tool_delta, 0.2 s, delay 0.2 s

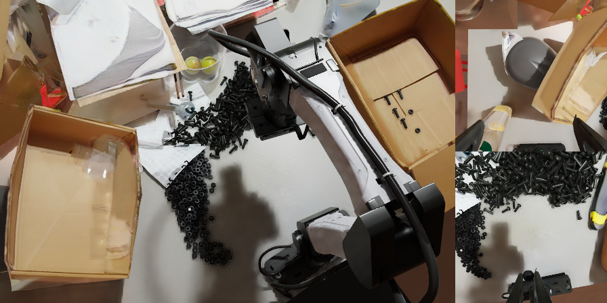R 80 767 325, -5 100 7, 95 3 30, 9. L -399 629 77, -22 90 37, 84 -2 54, 92. Camera 932, 0 94 34, 100 0 0

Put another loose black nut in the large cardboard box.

R526554489499501496495 L500500500500500500501
